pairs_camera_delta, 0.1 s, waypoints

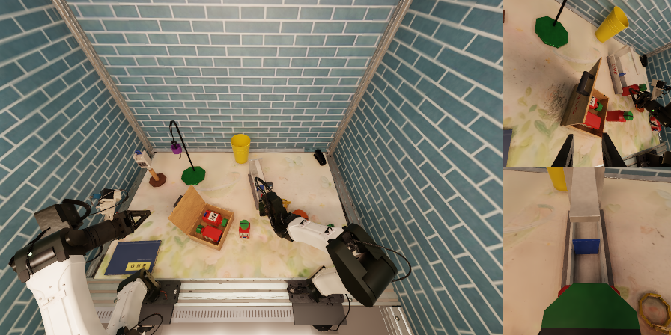R 69 150 807, -16 -24 96, 98 -12 13, 46. L -349 155 560, 41 -17 89, 82 -37 -45, 26. Camera 801, 1 -64 -77

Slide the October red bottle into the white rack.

R: position x=-7 y=-24 z=+14 rotation rx=+1.0 ry=-0.9 rz=-0.8 grip=-11 | L: position x=+0 y=+0 z=+0 rotation rx=+0.0 ry=-0.3 rz=+0.1 grip=-1
